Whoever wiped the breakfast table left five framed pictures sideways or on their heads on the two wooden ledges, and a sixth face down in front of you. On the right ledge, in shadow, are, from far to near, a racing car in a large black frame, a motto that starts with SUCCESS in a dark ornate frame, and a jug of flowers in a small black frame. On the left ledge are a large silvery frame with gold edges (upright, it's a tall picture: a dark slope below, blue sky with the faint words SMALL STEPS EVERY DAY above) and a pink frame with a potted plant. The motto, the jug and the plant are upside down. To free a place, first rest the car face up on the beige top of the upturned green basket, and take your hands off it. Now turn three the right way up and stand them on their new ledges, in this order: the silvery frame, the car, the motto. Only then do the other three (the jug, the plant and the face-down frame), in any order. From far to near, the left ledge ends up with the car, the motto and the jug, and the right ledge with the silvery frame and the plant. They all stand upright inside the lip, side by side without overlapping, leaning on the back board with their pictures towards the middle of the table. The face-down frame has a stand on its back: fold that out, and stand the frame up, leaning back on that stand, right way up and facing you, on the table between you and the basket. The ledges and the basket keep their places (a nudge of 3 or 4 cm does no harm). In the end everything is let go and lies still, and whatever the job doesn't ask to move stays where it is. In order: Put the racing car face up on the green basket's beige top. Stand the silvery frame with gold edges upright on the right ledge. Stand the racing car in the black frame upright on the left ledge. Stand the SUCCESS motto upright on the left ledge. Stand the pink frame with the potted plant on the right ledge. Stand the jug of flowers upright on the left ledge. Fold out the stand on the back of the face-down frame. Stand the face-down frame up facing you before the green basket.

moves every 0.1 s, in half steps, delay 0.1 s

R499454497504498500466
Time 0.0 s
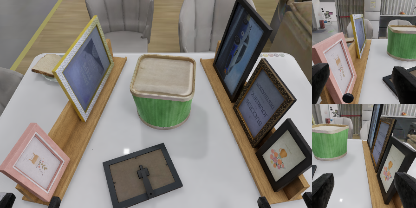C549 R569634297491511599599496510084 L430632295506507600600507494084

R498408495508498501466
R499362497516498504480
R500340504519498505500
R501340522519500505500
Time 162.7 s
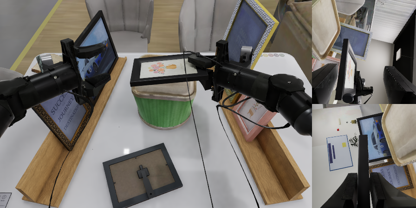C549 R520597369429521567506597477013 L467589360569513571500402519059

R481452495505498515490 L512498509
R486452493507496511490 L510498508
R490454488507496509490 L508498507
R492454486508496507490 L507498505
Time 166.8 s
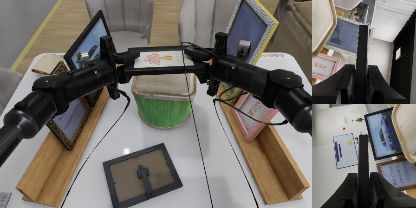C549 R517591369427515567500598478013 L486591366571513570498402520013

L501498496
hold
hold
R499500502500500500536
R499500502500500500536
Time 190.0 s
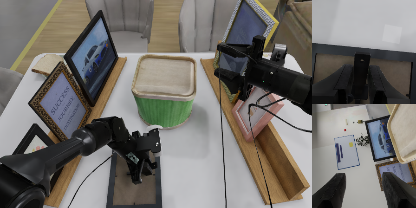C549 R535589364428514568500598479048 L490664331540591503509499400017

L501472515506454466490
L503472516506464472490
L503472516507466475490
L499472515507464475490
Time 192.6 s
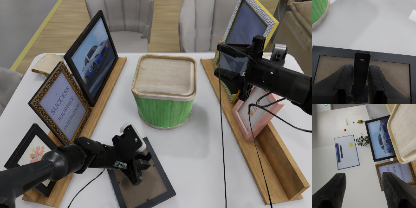C549 R535589364428514568500598479048 L487659333560573532546501411017

L495498483502504484490
L502498477498506489490
L508496477495508490490
L513498477495508492490
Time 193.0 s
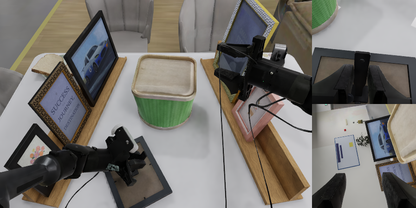C549 R535589364428514568500598479048 L484659334562569536548503412017

L515498476495510492490
L517498476495510492490
L517498476493508491490
L516498478493508491490
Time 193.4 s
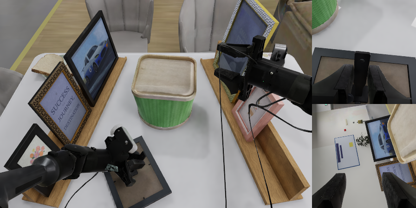C549 R535589364428514568500598479048 L484659333563569536547503412017

L515498482495508492490
L511498487496506494490
L505500493
L501502496
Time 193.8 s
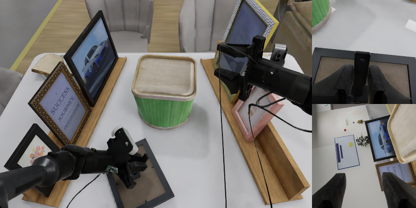C549 R535589364428514568500598479048 L485658331566568532545499411017

hold
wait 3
R495504492509496486508 L501498498
R489510483519490473508 L499494497497500501490
R484512473526486463500 L499482497
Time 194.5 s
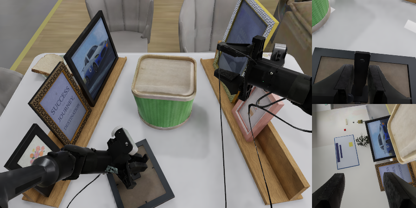C549 R535590364428515567503598481053 L485658331566568532545498410017

R482510463530482458500 L498470499497498501490
R479504454531480456500 L504454508496494499490
R476502451531480456500 L508446514492488497490
R474504448530480458500 L513444517489480494490
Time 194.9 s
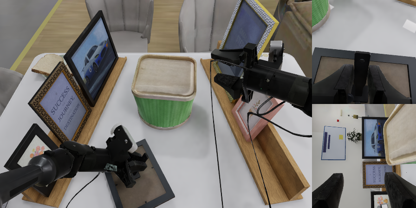C549 R533592359426521564525597497056 L485654330566569531546495411017

R476506449530482460500 L515442523488476493490
R478508449530482460500 L523440525484472492490
R478510449530482460500 L525438531483468489490
R480510450530484458500 L526436533483464489490
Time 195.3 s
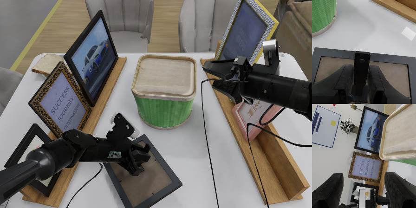C549 R529593351425527560545588516056 L488647333565569531555485418017

R482512451530484458500 L527434536483462487490
R485512454532486459500 L528432540483458487490
R488512457532488460500 L528430545484456486490
R491514460532490460500 L530432547485454484490
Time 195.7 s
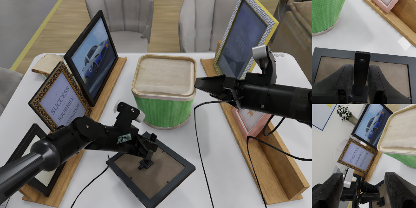C549 R525594341424534555559572537056 L493638335564570531567470432017

R493514466532492460500 L532434552485454484490
R497514469532492459500 L532436552487454483490
R500516472532492459500 L532434552489454483490
R503516475534494459500 L532434552492456482490
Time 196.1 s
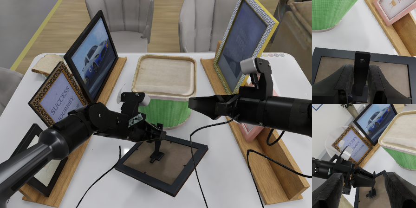C549 R522595332426540553567551554056 L499631338561572532577456453017

R504516478533494461500 L532432552494456481490
R507516481533494461500 L532436552501460481490
R510514484536494460500 L534438553504464482490
R511514487536494460500 L526446546512474485490
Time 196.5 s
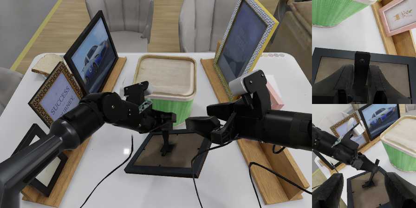C549 R521597323429546553568526568056 L503627341557575534582449475017

R514514490536494460500 L517452540517484487490
R515514493538494461500 L512456536521490489490
R518512498538494461500 L510454536523492489490
R519512501540494461500 L510452536523492489490
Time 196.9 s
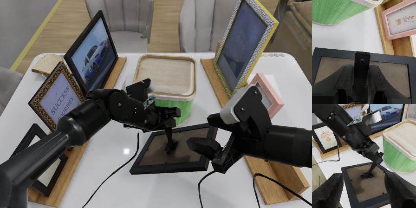C549 R521600315434553553561497579056 L504627342555576534583447482017

R519510505539494463500 L511452538523492489490
R521508508541492464500 L510456536523492489490
R520506509542492462500 L508464531521492491490
R520504514544490463500 L506472525515492493490
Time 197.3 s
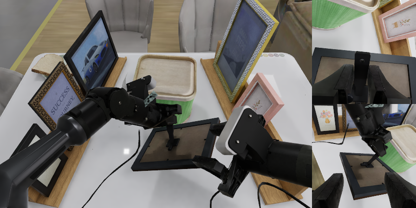C549 R524602310438557555551476582056 L505624343556574537583447481017

R522502516544490463500 L503478520513494494490
R521500518545490465500 L501482513508496495490
R520498520545488463500 L501486509506498496490
R520496522545488463500 L500492504
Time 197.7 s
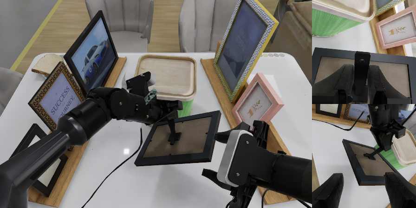C549 R527605306444559557534454582056 L506622346557571543582446480017

R518496526547486464500 L499496502
R517496528547486464500
R516494527547484464500
R512490530547484464500
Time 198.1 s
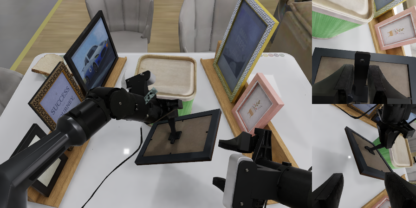C549 R531607304449560561514436575056 L506622346557570543582446480017

R512488532549484465500
R509488533549484465500
R507488534550482463500
R502486535550480463500
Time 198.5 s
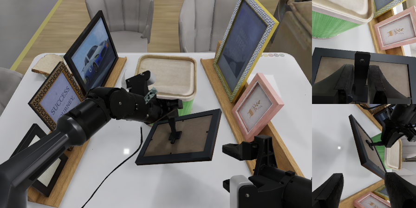C549 R535609303454559566490423563056 L506622346557570543581446480017

R498486535549478465500
R493484536549478465500
R489484536549478465500
R483486541545482472500
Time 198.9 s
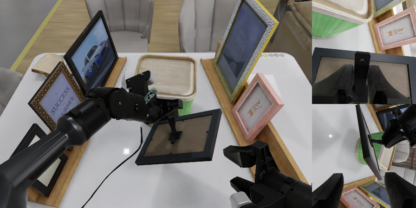C549 R537610304457557570472418550056 L506622346557570543581446480016

R478488541538484478500
R474488542532486482500
R470490540530486483500
R470490540530486483500
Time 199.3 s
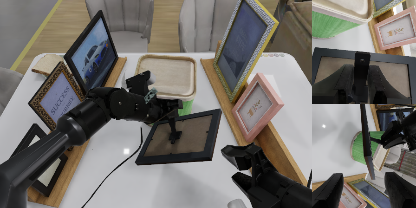C549 R537610306458553573461416538056 L506622346557570543581446480016

R469492538527486484500
R471490532524486487500
R473488528520488492500
R475486527517490494500
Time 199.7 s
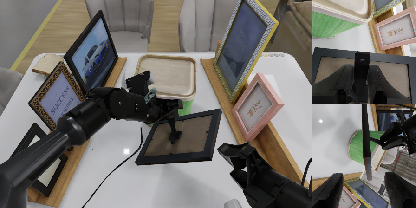C549 R536611308458552575455417533056 L506622346557570543581446480016

R476488525517492495500
R478488526517494495500
R478486526517494495500
R480486520514494497500
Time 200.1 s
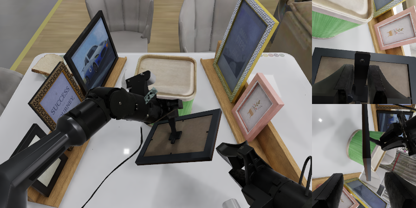C549 R535611309459551575453417531056 L506622346557570543581446480016

R483484513513494499500
R488486508508494501500
R494488504506496502500
R499494502
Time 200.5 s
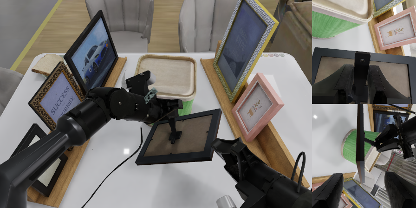C549 R533610311457548577452416526056 L506621346557570543581446480016

hold
hold
hold
hold
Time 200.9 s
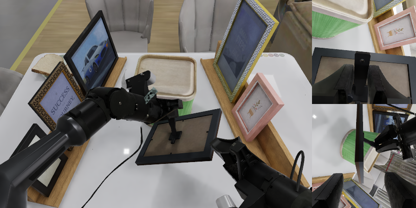C549 R533610311457548576452416525056 L506621346557570543581446480016

hold
R492506510504498501500
R485514518505496504500
R476530530503496503500
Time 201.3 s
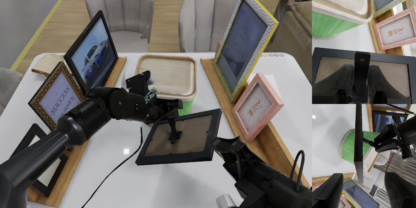C549 R533610312456547577453415524056 L506621346557570543581446480016

R472540535
R474538531
R478532526498500499500
R482524519
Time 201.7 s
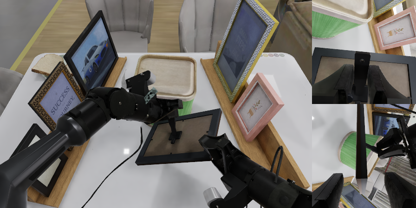C549 R528617318455547576452415523056 L506621346557570543581446480016

R487520517498500499500
R491518514
R494516511
R498508506
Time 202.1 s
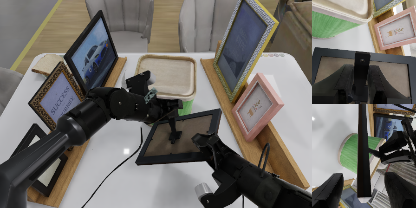C549 R525620321455547575452416524056 L506621346557570543581446480016

R499508504499502497500
R500510504
R498512506
R498508506
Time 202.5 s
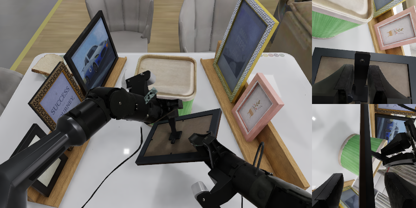C549 R524621322455548575451416524056 L506621346557570543581446480016

hold
hold
R505498498
R505498498
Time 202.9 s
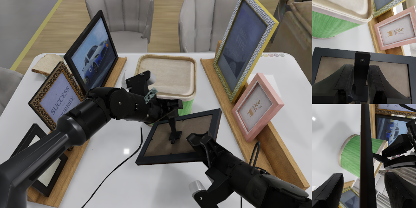C549 R523622323455548575451416524056 L506621346557570543581446480016

R505498498
R505498498
R507498498
R507500498
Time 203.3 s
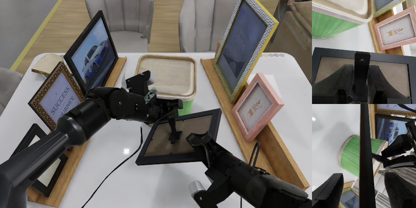C549 R523622323455548575451416524056 L506621346557570543581446480016

R504500500
hold
hold
hold
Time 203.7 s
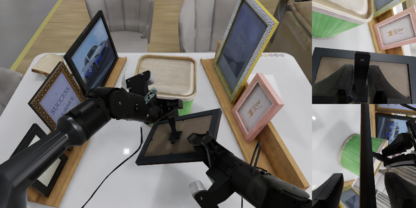C549 R524622323456548576451416524056 L506621346557570543581446480016

R501500498500500500460
R501500498500500500460
R500500500500500500460
R500500500500500500478
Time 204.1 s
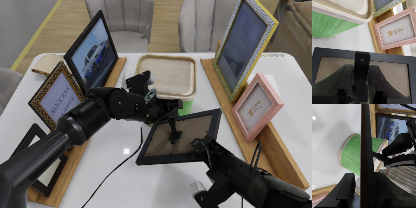C549 R524622322455548576451416524018 L506622346557570543581446480016

R502504501498502499487
R502504501498502499487
R502504501498502499487
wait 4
L500500500500500500528
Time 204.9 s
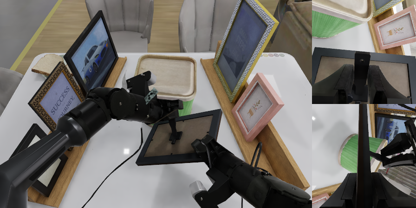C549 R524622322455548576451416525015 L506622346557570543581446480016

L500500500500500500528
L499500502500500500522
R491488501503496503490 L498510499
R487482500504494506490 L499514497
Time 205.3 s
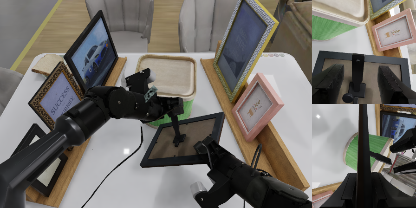C549 R526624322459551576449418528015 L506619346558568544581445479043

R489484500504494506490 L499514497
R491484501505496504490 L499514497
R495486502 L495512492496502505500
R497488503 L490512488494502504500
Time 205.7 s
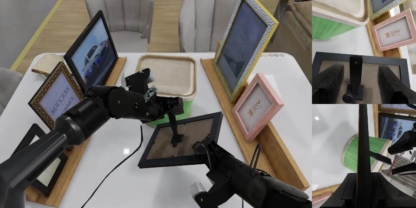C549 R525624322457550575450417526015 L506619346558568544581445479043

R497490501 L476498478493502506500
R497494501 L464482470493502506500
R498496499497502503490 L458456463497500503500
R497498497490506505490 L455442460502500501500
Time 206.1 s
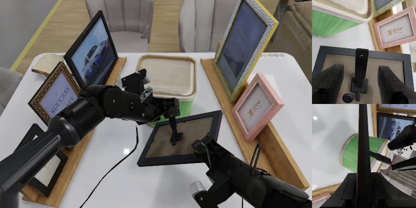C549 R524623322456549575451417526015 L503618344557570543581445480043

R496500494489506507490 L460448464
R494504493481510510490 L472472477
R492508493474512512490 L485496488
R486506493469514514490 L493510495
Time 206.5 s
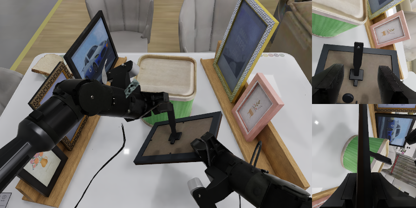C549 R523621322456551574456416532015 L498609339558568544580444479043

R481510493464512517490 L495512496
R477512492461512520490 L494510498
R476510491459512523490 L496510499
R477508494457512525490 L498506499
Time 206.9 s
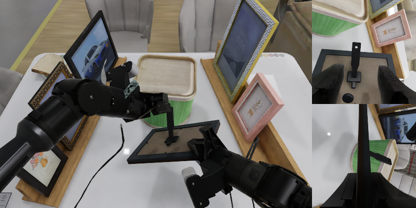C549 R520621321456561566470421553015 L497609339558569544581445479043

R476506495456512526490 L498504499
R474506497456510526490
R474506497455510528490
R474506497457508531490
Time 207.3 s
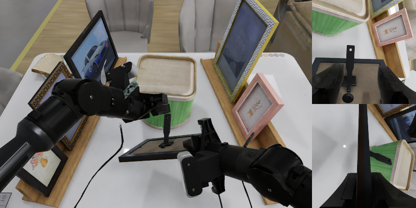C549 R517622321453569556481431570015 L497609339557570543581446479043

R474504497456508533490
R472504496454508532490
R472504496454506532490
R474506495453506534490
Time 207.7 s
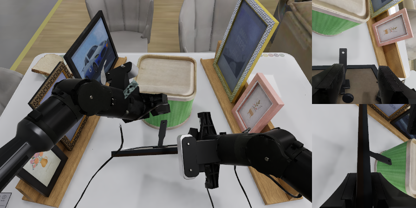C549 R515623322446573543494446584015 L497609339557570543581446479043

R474506490453504536490
R474506488450504537490
R473504486450504537490
R472504483448502538490
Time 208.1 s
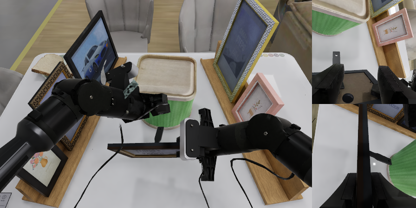C549 R513625323438572530505465594015 L497609339557570543581446479043

R471504481448502538490
R472506477445500539490
R471506474445500539490
R472506473448498538490
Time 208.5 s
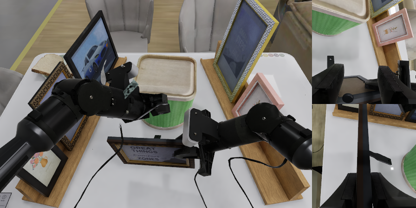C549 R512630326430569517515491599015 L497609339557570543581446479043

R471506470448498538490
R471506468451496535490
R472506466452496533490
R473508464457494529490
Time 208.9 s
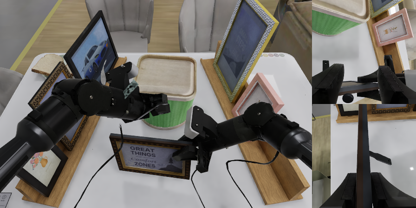C549 R511637327425565507519512597015 L497609339557570543581446480043

R473508464461494526490
R475506463469490521490
R476502461474488518490
R476496461479488518490
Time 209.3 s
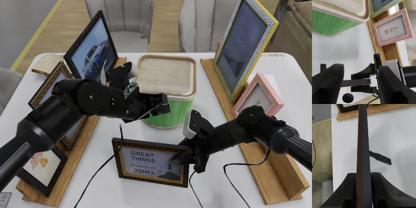C549 R511644327424566501520521596015 L497609339557570543581446480043

R477496459482490519490
R477494458482490519490
R480500456480492518490
R481504454480492518490
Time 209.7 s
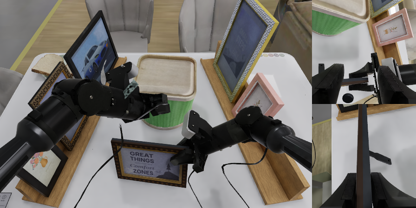C549 R510645328424565500519522596015 L497609339557570543581446480043

R482508455479492516490
R482510455479492516490
R485514454477494515490
R485512454478494513490
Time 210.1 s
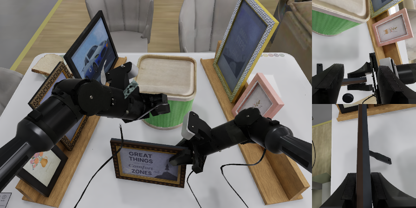C549 R510647328422563500518522596014 L497609339557570543581446480043

R487512455478494513490
R488512453479492511490
R488512453479492511490
R488510453479494511490
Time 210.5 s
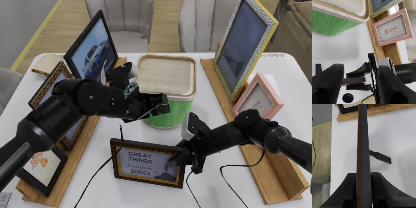C549 R509647328422563500518522596015 L497609339557570543581446480043

R488508453479494511490
R488508453479494511490
R489506453479494511490
R489506453479492511490
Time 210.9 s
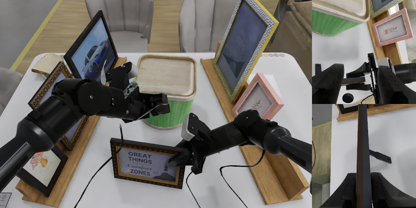C549 R509648328422562500518523596015 L497609339557570543581446480043

R489504455481492510490
R489504455481492510490
R492504469482494508490
R495502479481494506490
R496500482481494506490
R498500489483496506490
